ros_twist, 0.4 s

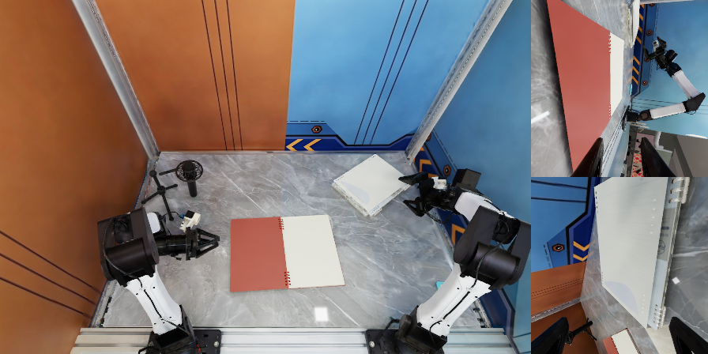R 454 -416 119, 68 45 -58, -47 -33 -82, 93. L 270 241 97, 21 -95 -24, 4 -24 97, 36. Camera -111 77 890, 63 0 -77, 0 -100 0

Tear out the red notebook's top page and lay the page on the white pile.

right_twist: {linear: {x: -0.001, y: 0.001, z: -0.001}, angular: {x: 0.00, y: 0.00, z: 0.00}}
right_gripper: {position: 0.094}
left_twist: {linear: {x: 0.000, y: 0.000, z: 0.000}, angular: {x: 0.00, y: 0.00, z: 0.00}}
left_gripper: {position: 0.036}
